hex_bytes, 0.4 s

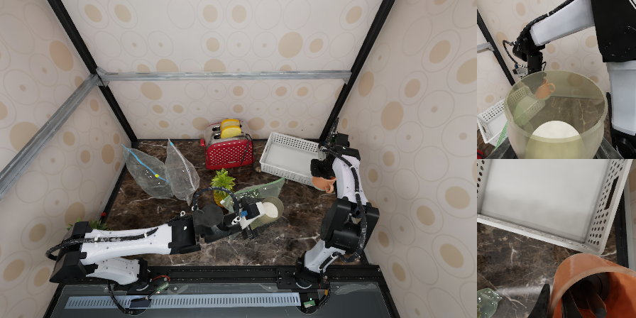R 345 705 506, -3 93 37, 99 6 -8, 13. L 88 553 253, 93 8 36, 33 24 -91, 65. Camera 883, 0 77 64, 100 -1 0

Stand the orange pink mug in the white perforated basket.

CC062FA857CB8DB7DDFFFA363249AB6B58DB7BB7B6
